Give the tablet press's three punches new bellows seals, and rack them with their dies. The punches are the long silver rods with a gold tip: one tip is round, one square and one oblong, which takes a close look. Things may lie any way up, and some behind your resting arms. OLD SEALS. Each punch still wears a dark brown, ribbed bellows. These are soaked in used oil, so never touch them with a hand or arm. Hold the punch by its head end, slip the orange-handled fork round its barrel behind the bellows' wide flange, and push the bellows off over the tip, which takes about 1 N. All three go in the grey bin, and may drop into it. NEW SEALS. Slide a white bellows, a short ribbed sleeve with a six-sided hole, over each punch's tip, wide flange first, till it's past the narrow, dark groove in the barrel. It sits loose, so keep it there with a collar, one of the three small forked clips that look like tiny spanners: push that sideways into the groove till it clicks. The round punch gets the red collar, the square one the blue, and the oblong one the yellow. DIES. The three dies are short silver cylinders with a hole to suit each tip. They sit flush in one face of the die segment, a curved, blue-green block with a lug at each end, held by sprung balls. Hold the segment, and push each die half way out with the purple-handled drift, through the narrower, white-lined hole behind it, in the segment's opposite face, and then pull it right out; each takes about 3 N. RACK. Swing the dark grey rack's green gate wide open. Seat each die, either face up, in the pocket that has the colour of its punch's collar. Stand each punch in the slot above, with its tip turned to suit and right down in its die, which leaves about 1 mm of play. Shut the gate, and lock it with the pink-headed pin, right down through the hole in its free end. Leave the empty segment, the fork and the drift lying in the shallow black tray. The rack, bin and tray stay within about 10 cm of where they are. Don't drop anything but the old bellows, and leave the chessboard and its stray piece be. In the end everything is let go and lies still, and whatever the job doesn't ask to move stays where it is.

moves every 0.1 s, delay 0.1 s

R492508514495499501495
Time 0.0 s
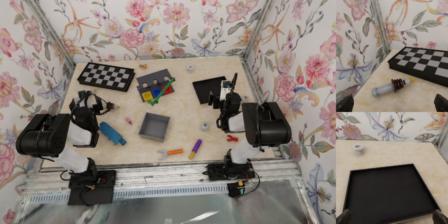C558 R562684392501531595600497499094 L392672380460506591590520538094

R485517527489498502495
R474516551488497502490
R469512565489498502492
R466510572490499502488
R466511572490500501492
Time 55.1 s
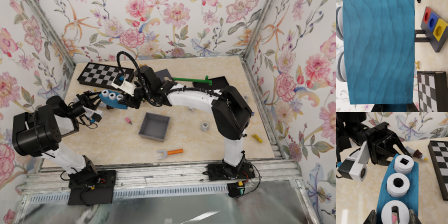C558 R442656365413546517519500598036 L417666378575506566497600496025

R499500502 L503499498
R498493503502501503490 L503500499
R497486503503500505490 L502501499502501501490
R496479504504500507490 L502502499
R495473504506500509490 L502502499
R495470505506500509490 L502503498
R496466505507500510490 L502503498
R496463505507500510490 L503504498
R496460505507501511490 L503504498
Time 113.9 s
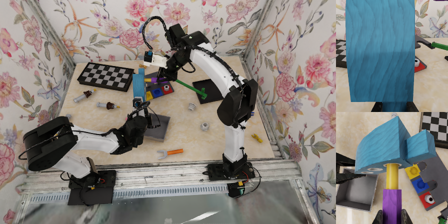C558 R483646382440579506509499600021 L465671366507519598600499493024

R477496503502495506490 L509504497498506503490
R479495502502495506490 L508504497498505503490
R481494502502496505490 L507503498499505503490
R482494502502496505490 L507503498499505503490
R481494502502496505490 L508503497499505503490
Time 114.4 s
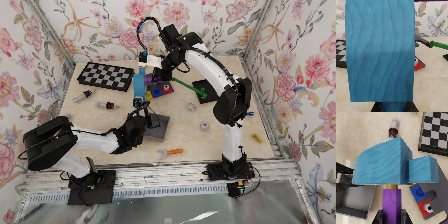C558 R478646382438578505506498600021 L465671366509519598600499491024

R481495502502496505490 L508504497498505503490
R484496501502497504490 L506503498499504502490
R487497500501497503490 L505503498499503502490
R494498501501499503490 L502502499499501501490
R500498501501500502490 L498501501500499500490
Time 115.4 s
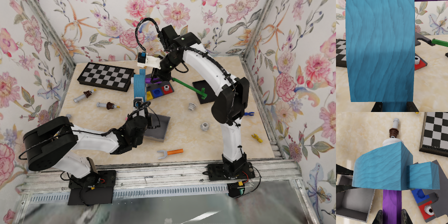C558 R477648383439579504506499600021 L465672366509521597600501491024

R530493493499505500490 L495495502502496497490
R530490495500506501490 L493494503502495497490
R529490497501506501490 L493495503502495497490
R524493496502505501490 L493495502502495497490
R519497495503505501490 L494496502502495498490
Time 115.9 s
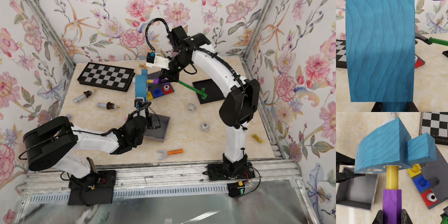C558 R486648382439579506511502599021 L466672366510521597599502489024

R512503492503503501490 L495497501501496498490
R507510486 L498497501
R504515484 L500497501
R504517485 L501498500
R503517483 L502498500
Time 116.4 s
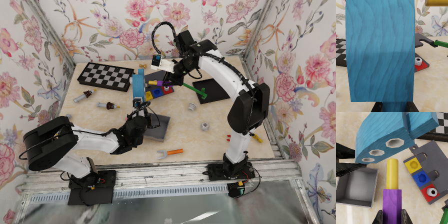C558 R490650379438578510515499599021 L464672366506520598600500494024

R503516483501501500490 L502498500
R504516483 L502498501
R504516483 L502498501
R502517481 L502498500
R501519479500499498490 L502498500
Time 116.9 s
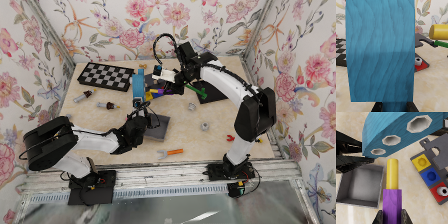C558 R490656373437577510515500599021 L464672366506520598600500494024

R496514485 L502498500
R492508494500498498490 L502498500
R494504498 L502498500
R498505499 L502498500
R501506500499500497490 L501498501
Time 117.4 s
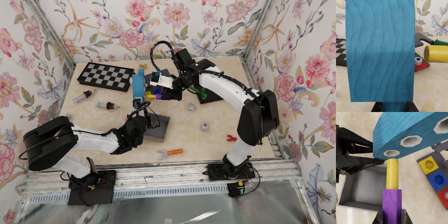C558 R488659369436577509512498599021 L464672366506520598600501494024

R502506499499500497490 L501498501
R502507499498500497490 L501498501
R502507499498500497490 L502498500
R502506498498500497490 L501498500
R503505497
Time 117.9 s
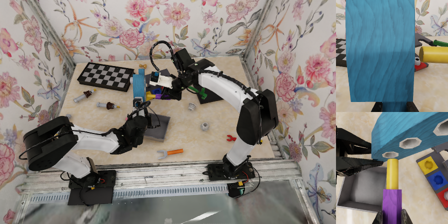C558 R488660369437577509512498599021 L464672366507520598600500493024

R502502497
R502501498
hold
hold
hold
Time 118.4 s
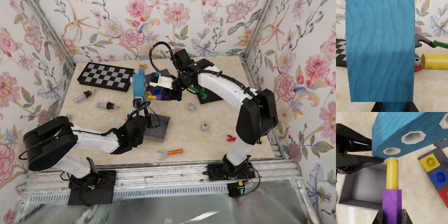C558 R488661369439579508512500599021 L464671366507520598600500493024

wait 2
R498500501
R495500502
R494500502
R493500502500499500490
R492500502
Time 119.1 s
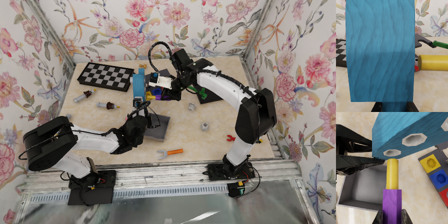C558 R487661369439579508512500599021 L464671366507520598600500493024

R490500503500498500490
R490501502
R490501502500498500490
R493501500
R495499500
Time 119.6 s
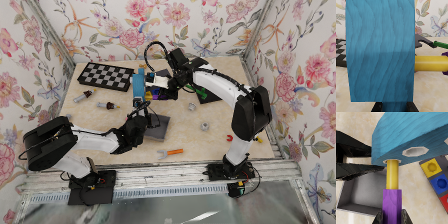C558 R484661370439579506509500600021 L464671366506520598600500493024

R498499501
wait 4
R493499502501498503490 L504501499500502500490
R487498503502497505490 L507501498500504500490
R481497503502495505490 L508500498500505500490
R478495503502495506490 L509500498500505499490
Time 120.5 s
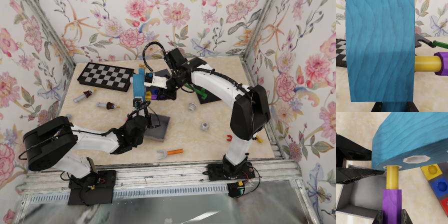C558 R482661370438579505508500600021 L464671366507520598600500493024

R479494503502495505490 L508500497500504500490
R482493502502496505490 L507499497500504500490
R483492502502496505490 L507499498500504500490
R484493502502496505490 L507499498500504500490
R485493502502496505490 L507500498500504500490
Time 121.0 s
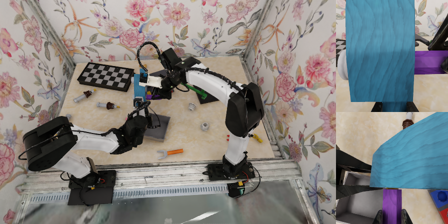C558 R477661371437578504504499600021 L465671366509520598600499491024

R484494502502496505490 L507500498500504500490
R486495501502497504490 L506500498500503500490
R488496501502497504490 L505500498
R494498501501499503490 L502500499500501500490
R500500501500500502490 L498500500501499500490
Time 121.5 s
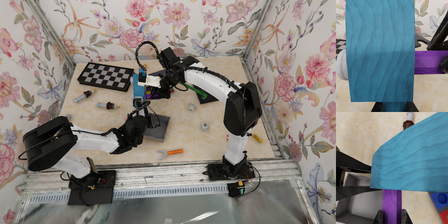C558 R476661371437578503504499600021 L464671366508520598600500492024

R503500501500501501490 L497500500
R505501501 L497500501
R511501499500502501490 L497500500
R517501497500503500490 L497500500
R523500496500504500490 L497500500
R526499495500505500490 L494500501501497499490
R528498495499506500490 L492499502501495499490
R529499495500506500490 L492500502501495500490
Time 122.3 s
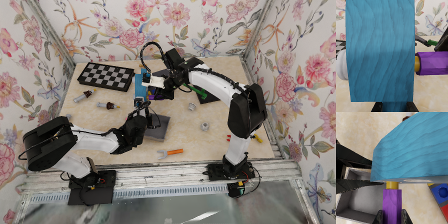C558 R480661370437578504506500600021 L466671366511520597599500489024

R528500495500506499490 L492501501500496500490
R528500495500506499490 L494502501500497500490
R521501496500504499490 L495502500
R515500497 L497503499
R508499496 L499504499
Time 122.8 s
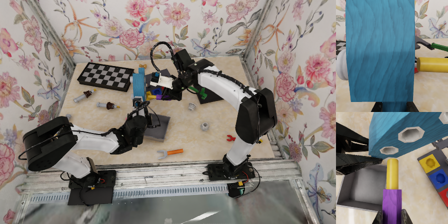C558 R488661370437578508512500599021 L464670366507518598600499493024

R507499495 L500504499
R507499495 L501503500
R507499495 L501503500
R506499496 L501503500
R503499497 L501503500
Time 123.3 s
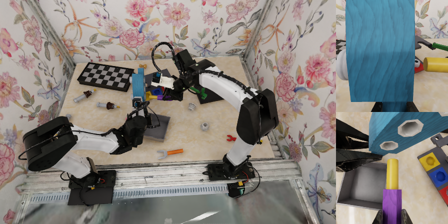C558 R490661369438578508513500599021 L464671366507518598600499493024

R501500498 L501503500
L501503500
L501502500
hold
hold
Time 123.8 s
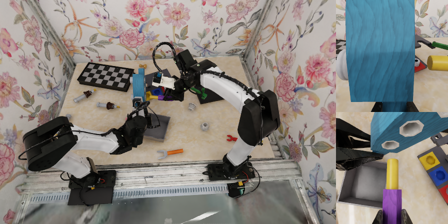C558 R490661369438578508513500599021 L464671366508519598600499493024

hold
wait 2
R515496498502503500490 L507500499500505503490
R531493496504505501490 L516501498500510505490
R539468504514505505490 L512498501501518511490
R537443514524503508490 L505495505503524515490
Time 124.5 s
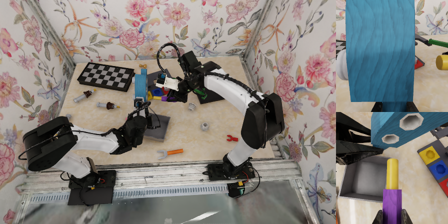C558 R496661368438578511517499599021 L466672366512521597599502487024

R541438526530501507490 L489491510507527519490
R547446534531500504490 L483481513512529520490
R556464543528500500490 L483476514518530522490
R560478547526499496490 L486474514522531524490
R562486547524499494490 L488474512525532526490
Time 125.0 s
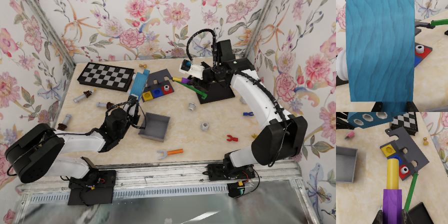C558 R519644379438567540526470592021 L453674372528526593590528465024

R563489548523498493490 L489472511528533527490
R559506547515499494490 L489468510532533528490
R555520545508499495490 L489467510534534528490
R537544534497498499490 L489470509536534530490
R524561525490497502490 L489472510537535531490
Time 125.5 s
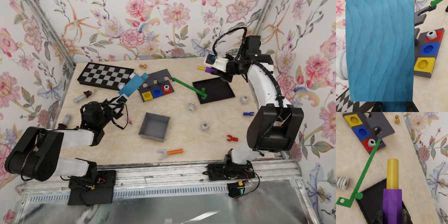C558 R546649396447566554530455584021 L438673379544521587562564454024

R513571518485497505490 L489468512542537530490
R510578514482497506490 L488466512545538529490
R510580512481499507490 L483471513545537528490
R511579510481500508490 L480477512543535526490
R506565508484500507490 L481482513537528522490
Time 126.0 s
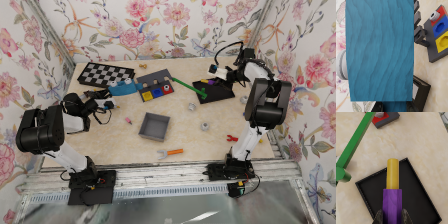C558 R553676402446575538530475592021 L425670387562512578524591467024

R502552507488499507490 L482489513529523517490
R498526508495499505490 L494493504519517511490
R498508508499499504490 L502496498510512506490
R498498507501499504490 L507498493504509502490
R498497506501499504490 L507499495501507500490
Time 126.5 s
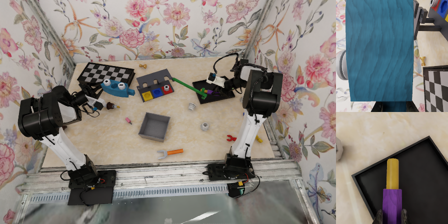C558 R555697402444579525531493595021 L416666393575503566499600497024

R497499504500499504490 L505500497500505500490
R497501503500499504490 L504501499498504499490
R497501502500500504490 L503502500498503499490
R498502501 L502502501497501499490
R498502500 L501503501497500499490
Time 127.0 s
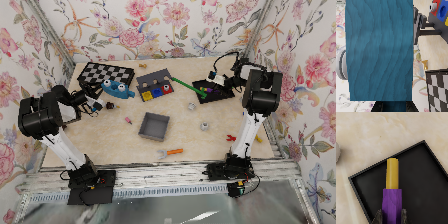C558 R555695404442577526531491595021 L417665392579502562497600500024

L500502500
hold
hold
hold
hold
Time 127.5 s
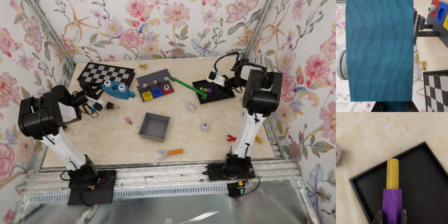C558 R555696404440576526531492595021 L417666392579503561498600498024

hold
hold
R501513498496500501490
R502524497493501502490
R502529497492501502490
R503525499493501501490
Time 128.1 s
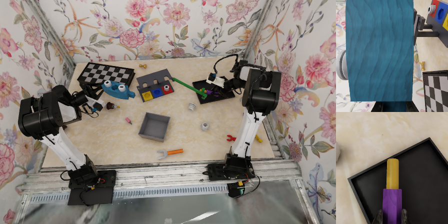C558 R555701403440576523531497595021 L417666392579503561498600497024

R502510502
R502503503
R502504502500500499516
R502504502500500499516
R502504502500500499514
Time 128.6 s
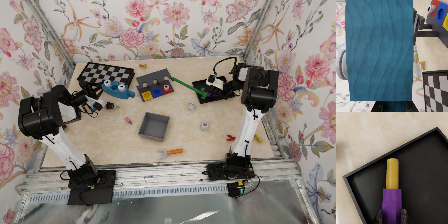C558 R555704403439576520532500595022 L417666392579503561498600497024

R502501501
R507484499504501498500
R512469498507503497500
R513452496511504496500
R511438494514504495500
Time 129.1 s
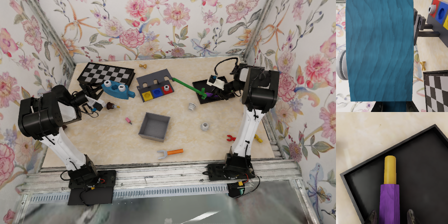C558 R557703403439576523534499594036 L417665392579503561498600498024

R496427493517501495500
R482424492518498496500
R474423490519497497500
R468421490520495497500
R466420489519496500500
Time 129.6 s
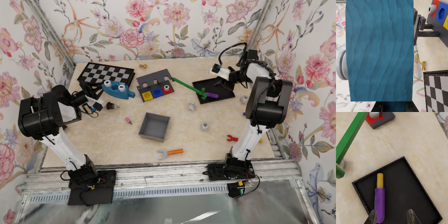C558 R556677403443572540534476591036 L417665392579503561498600498024

R465419490519496502500
R452431489513494507500
R438440488509491510500
R424462485500488513500
R418477484494487515500
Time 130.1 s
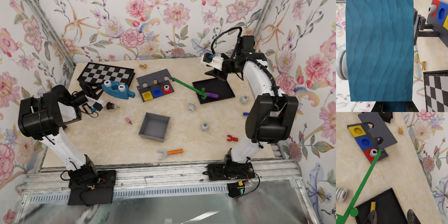C558 R536649399435560547525459587036 L417665392579503561498600498024

R418484485490487515500
R418488488488487514500
R419490490487487513505
R419491489486488513505
R419490488486488512500
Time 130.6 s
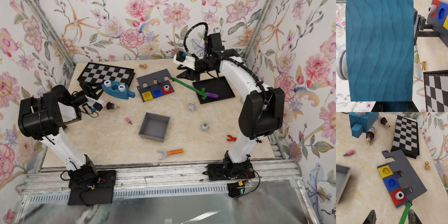C558 R502647391420555522511477597039 L417665392579503561498600498024

R419489487487488511500
R418488488489488510500
R419489488490488509500
R421492488494487508500
R424494489496487507500
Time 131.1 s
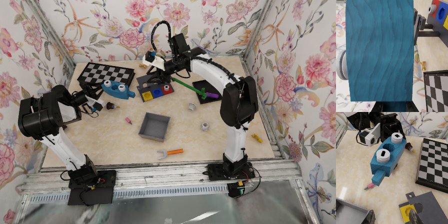C558 R469647385413549497494494600040 L417665392579503561498600498024

R439504490498489505500
R452512491498492503500
R475509494498496501500
R488500499
R495491501502500503500
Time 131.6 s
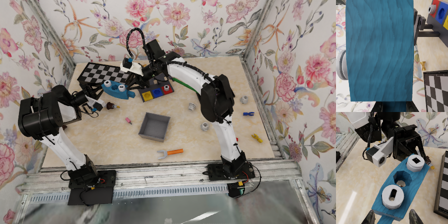C558 R448653381413547483481500598040 L417665392579503561498600498024

R497489500502500503500
R498491500502500503500
R498491500503499503500
R498491500503499502500
R499493500
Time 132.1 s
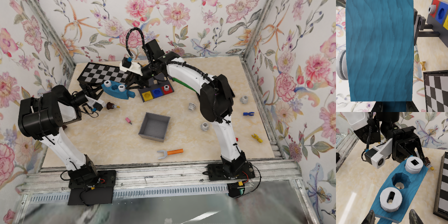C558 R448652381413546484482500598040 L417665392579503561498600498024

R499493500
R499495499
R500497499
R500497499
R500498499
R500498499
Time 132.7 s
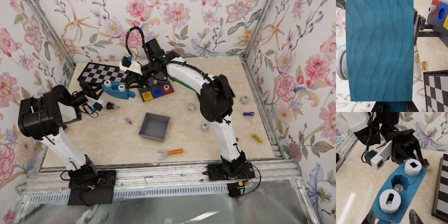C558 R447651381412545484481499598040 L417665392579503561498600498024

R500498499
R500498499
hold
hold
hold
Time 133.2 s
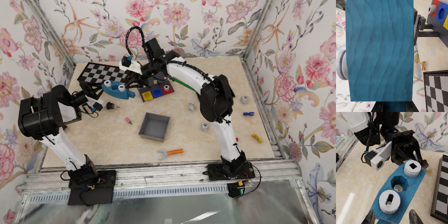C558 R447650381412545484481498598040 L417665392579503561498600498024

R495500497500499500500
R490501495500498500500
R491502496
R494506498
R499512502
R500513504
R500513504
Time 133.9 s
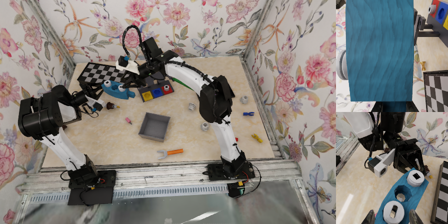C558 R445647379412544483479495598040 L417665392579503561498600498024

R500512504
R500511504
R500508502
R501503501
hold
hold
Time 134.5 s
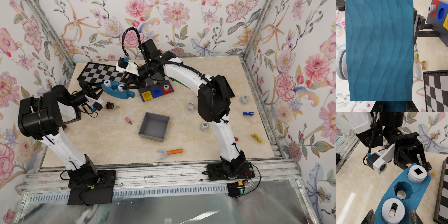C558 R444651379413545482479498598040 L417665392579503561498600498024

hold
R497504500
R494509500499499499500
R491513500
R489517501498499499500
R491513499
R493506498
R494499498
R495499499
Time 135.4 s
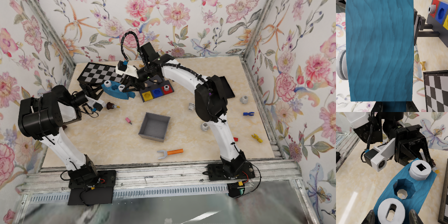C558 R443656380414546480478501598040 L417665392579503561498600498024

R495499499
R496499499
R496499500
R498500500
hold
hold
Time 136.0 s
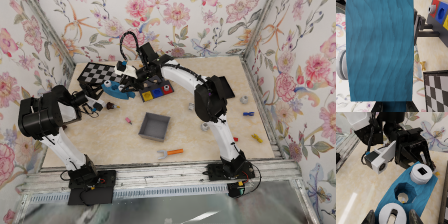C558 R442655379413545480478500597040 L417665392579503561498600498024

hold
hold
R500504501500500499496
R500507501499500498500
R500507500
R501505500
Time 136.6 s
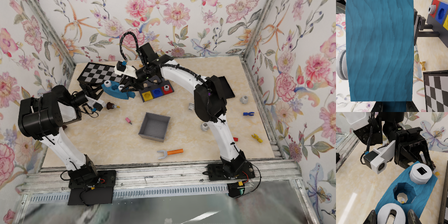C558 R441656380413545480478500597037 L417665392579503561498600498024

R501505499499500498463
R501505499499500498463
R501504500499500498471
R501504500499500498471
R502504500499500498471
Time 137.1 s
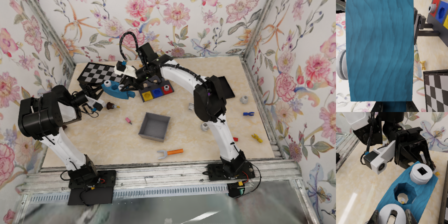C558 R441656380413545480478500597030 L417665392579503562498600498024

R502504500
R502504500
R502504500
R502504500
R502504500
R502504500
R502503500
R502503500
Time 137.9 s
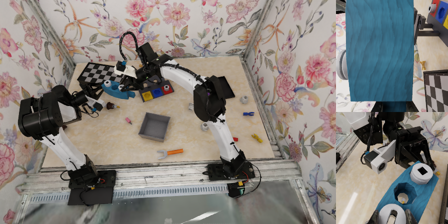C558 R441656380414546479477501597030 L417665392579503562498600498024

R501503500
R501503500
R501503500
R501503501
R501503500
R501502500
R501503500
R500502500
R500502500
R500502500
R500502501
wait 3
R499495500502500502490 L500501500
R498489500503499504490 L500503500
R498485500503499505490 L500504500
R498480500504498506490 L500505500500500501490
R498476500505498507490 L500505500
R497472499506498508490 L500505500
R497470499507498508490 L500506500
R497467499507498509490 L500505500
R498465499508498509490 L500505500
R498463499508499508490 L500505500
R499464499508499507490 L500503500500500500490
R500465500507500507490 L500502500
R501464500507500506490 L500500500
R500465500507500506490 L500499500
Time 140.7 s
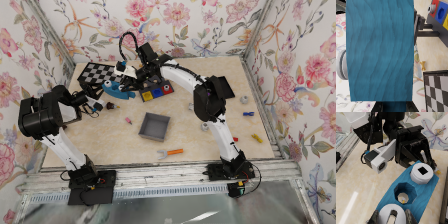C558 R441656379414547480477501597030 L417666392579503562498600498024

R500465500507500506490
R499465500507500507490
R499465501508499508490
R499465501508499508490
R499465500508499508490
R499466500507499507490
